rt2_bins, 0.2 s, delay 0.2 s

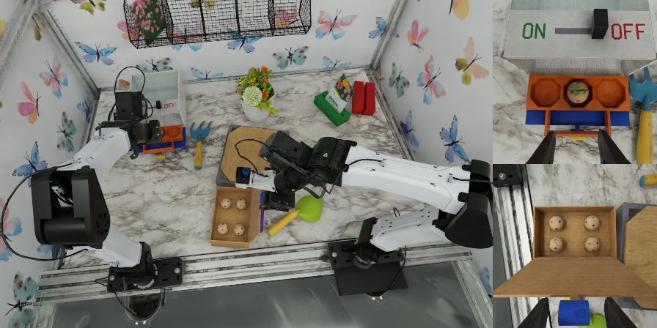R 126 -35 182, 9 47 -88, 98 -18 0, 54. L 399 288 137, 60 2 -80, 4 -100 0, 41. Camera -170 22 860, 51 -3 -86, -9 -100 -3

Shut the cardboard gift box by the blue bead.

0 128 128 128 128 128 128 130 128 128 128 128 128 128 146
